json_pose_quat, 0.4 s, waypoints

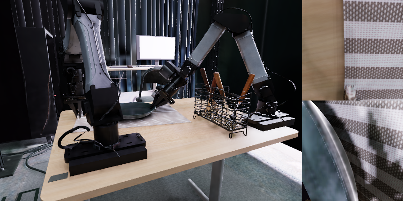R 275 60 30, 4 74 -67, -13 -66 -74, 7. L 332 378 16, 2 0 -100, -15 -99 0, 9. Camera -423 365 249, 89 -38 -24, -39 -92 0
{"right": {"position": [0.275, 0.060, 0.030], "rotation": [0.407, -0.911, 0.067, 0.007], "gripper": 0.007}, "left": {"position": [0.332, 0.378, 0.016], "rotation": [0.000, 0.997, -0.074, 0.008], "gripper": 0.009}}

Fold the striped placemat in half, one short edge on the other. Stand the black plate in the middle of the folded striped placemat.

{"right": {"position": [0.280, 0.066, 0.060], "rotation": [0.432, -0.900, 0.054, -0.010], "gripper": 0.000}, "left": {"position": [0.333, 0.379, 0.026], "rotation": [-0.003, 0.997, -0.075, 0.005], "gripper": 0.000}}
